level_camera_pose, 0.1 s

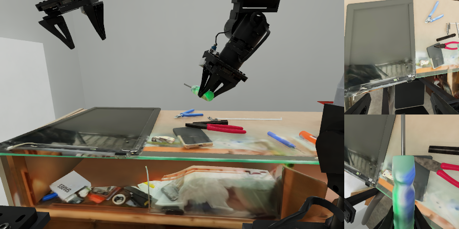R 86 77 457, -51 84 18, 84 44 30, 25. L -208 -58 465, 25 91 33, 97 -22 -13, 85. Camera 205, 0 27 96, 100 1 0
R522519364449584518584544530025 L448485366525591533597478487085

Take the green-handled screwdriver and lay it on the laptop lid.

R506517372439573530577564499000 L465494374546585526589456487077
